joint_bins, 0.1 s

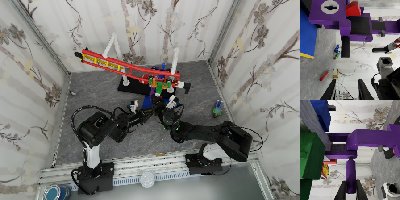R joints 53 77 30 49 32 89, 308 -51 240, 94 34 1, 1 -1 -100, 15. L joints -42 114 29 86 25 -89, 277 -37 127, 39 -92 0, -3 -1 100, 33. Camera -129 -4 961, 50 -3 -86, -10 -99 -2

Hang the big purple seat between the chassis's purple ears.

128 128 128 128 128 128 26 128 128 128 129 129 128 90
